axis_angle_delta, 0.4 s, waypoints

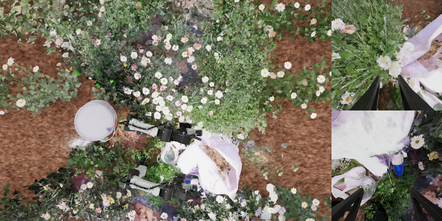R 276 -204 318, 45 0 -89, -1 -100 0, 94. L 331 137 379, 73 19 -66, 11 -98 -16, 37. Camera 126 266 2015, 2 -2 -100, 100 0 2

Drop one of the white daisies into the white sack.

left position: 0.9 0.5 1.3; rotation: 0.99 0.09 -0.10 1.2; gripper: 3.7
